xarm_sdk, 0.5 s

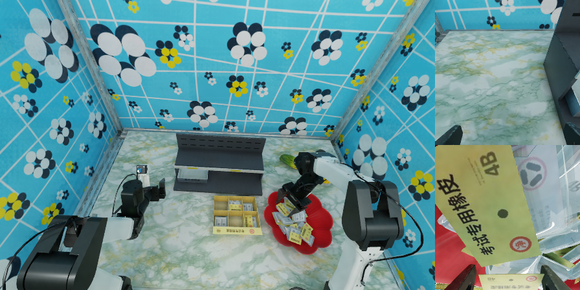R 312 -223 52, -25 37 -90, -83 -56 0, 60. L 388 304 82, 92 2 -40, 3 -100 1, 93. Camera -51 45 797, 67 0 -74, 3 -100 3
right.set_servo_cartesian([311.8, -222.8, 51.6, -179.9, 26.2, -55.6])
right.set_gripper_position(546)
left.set_servo_cartesian([388.4, 304.0, 82.2, 178.4, -66.3, 2.9])
left.set_gripper_position(850)

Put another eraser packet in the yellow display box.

right.set_servo_cartesian([308.5, -224.8, 51.3, -180.1, 26.0, -56.2])
right.set_gripper_position(428)
left.set_servo_cartesian([388.6, 303.7, 82.4, 178.4, -66.4, 2.9])
